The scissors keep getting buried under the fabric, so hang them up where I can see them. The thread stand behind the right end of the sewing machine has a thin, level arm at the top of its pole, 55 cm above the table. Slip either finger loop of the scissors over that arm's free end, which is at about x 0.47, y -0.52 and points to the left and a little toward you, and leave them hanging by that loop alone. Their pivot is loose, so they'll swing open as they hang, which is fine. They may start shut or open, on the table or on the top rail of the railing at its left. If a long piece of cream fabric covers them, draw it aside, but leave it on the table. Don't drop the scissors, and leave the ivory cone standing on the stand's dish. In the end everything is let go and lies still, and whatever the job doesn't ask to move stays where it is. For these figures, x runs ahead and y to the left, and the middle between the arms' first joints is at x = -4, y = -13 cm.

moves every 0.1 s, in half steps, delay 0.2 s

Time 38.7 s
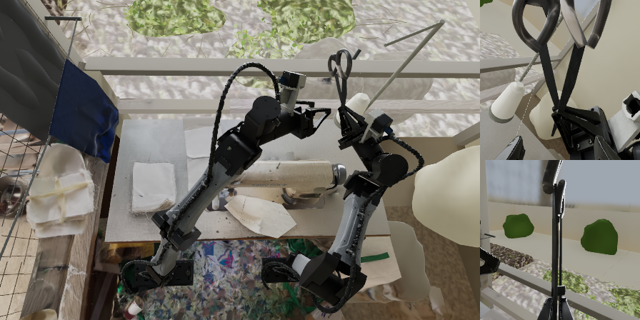C568 R571641346450479584586493550008 L554635339590505544538442428057

R561518537491500509493 L498492498
R555522537491500511493 L496484496
R547524532489500511493 L495478494
R540524527489500511493 L495480494
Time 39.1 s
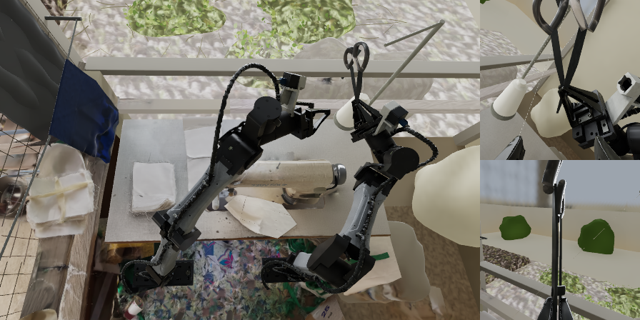C568 R580641351451478584587494549008 L555637340590507544539441429057

R534522525489500509493 L494482496
R530522523491500509493 L494484496
R528524522491500509493 L495486494
R528528520489500509493 L495486494
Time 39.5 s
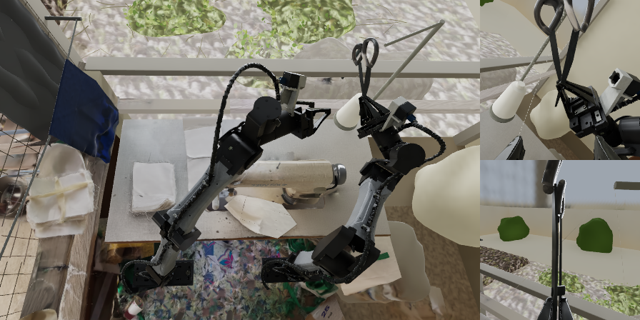C568 R585641354452477585588496548008 L555636340590505544538442428057

R530528521489500509493 L495488494
R530526521489500509493 L494488496
R526526520489500509493 L496490496
R521526518489500509493 L498496498
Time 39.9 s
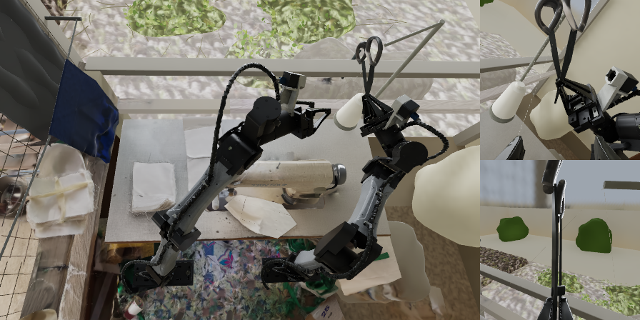C568 R588641355453477585588496548008 L554635340590505544538442428057

R515526515489500509493
R515526513489498509493 L502504502
R513526513489498509493 L502504502
R515526513489500509493 L502504502
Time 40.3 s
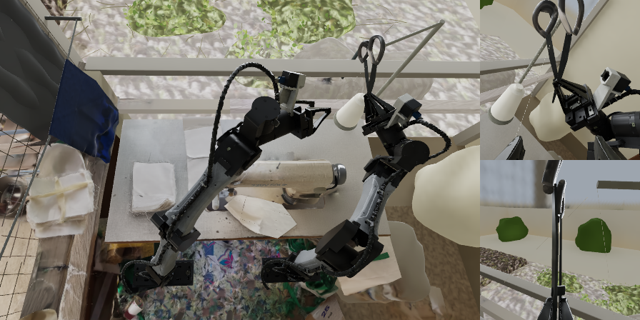C568 R588641356453477585588497548008 L554634339590504544538442428057

R513526511491500509493 L502504500
R509520509493500507493 L502506502
R506514504496500506493 L504508502
R502508502 L502506502
